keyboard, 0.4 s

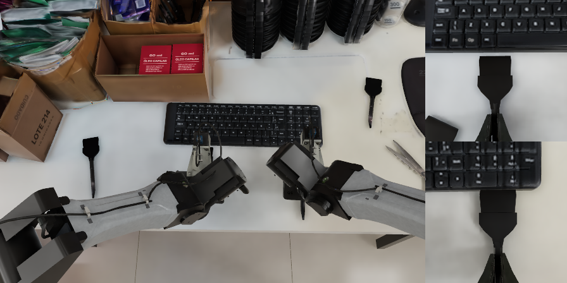R 148 842 264, 2 90 43, 100 0 -6, 8. L -72 848 275, 1 83 56, 100 2 -5, 8. Camera 864, -5 92 39, 100 6 0

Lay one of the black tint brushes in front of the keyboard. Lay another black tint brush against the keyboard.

R> d1 x8 L> x8
